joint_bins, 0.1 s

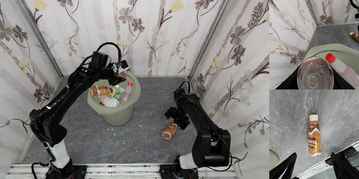R joints 0 83 64 -71 0 46, 239 -304 116, -1 0 -100, -72 -69 1, 83. L joints -28 106 114 -43 20 40, 434 12 329, 53 -64 -55, -85 -35 -40, 58. Camera -128 -40 869, 64 -3 -77, -1 -100 2

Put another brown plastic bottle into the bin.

128 128 128 127 128 129 236 128 128 128 128 128 128 52
